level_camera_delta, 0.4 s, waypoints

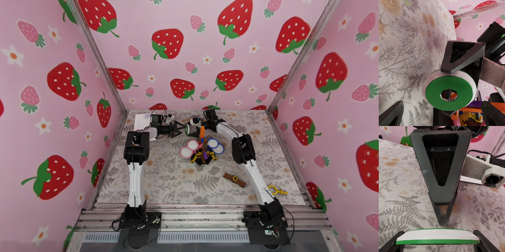R -13 818 634, -96 27 -9, -14 -20 97, 79. L -59 816 632, 94 26 20, 30 -93 -20, 95. Camera 886, -1 78 63, 100 1 0

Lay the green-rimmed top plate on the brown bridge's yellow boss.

R500496500502500501490 L499487495502501498501
